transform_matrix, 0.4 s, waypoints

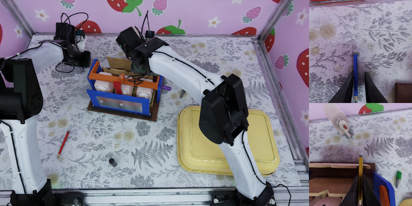R 473 -4 108, 57 -10 -81, -18 -98 0, 7. L 573 282 16, 50 -7 -86, -13 -99 0, 23. Camera 0 -3 696, 47 -3 -88, -2 -100 3
right matrix: 0.801 -0.175 0.573 0.473 -0.142 -0.985 -0.102 -0.004 0.582 0.001 -0.813 0.108; gripper: 0.007
left matrix: 0.855 -0.131 0.502 0.573 -0.111 -0.991 -0.070 0.282 0.507 0.005 -0.862 0.016; gripper: 0.023

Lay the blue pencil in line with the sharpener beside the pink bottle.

right matrix: 0.801 -0.172 0.573 0.473 -0.142 -0.985 -0.097 -0.004 0.581 -0.004 -0.814 0.108; gripper: 0.000
left matrix: 0.853 -0.135 0.505 0.573 -0.114 -0.991 -0.073 0.282 0.510 0.005 -0.860 0.017; gripper: 0.000
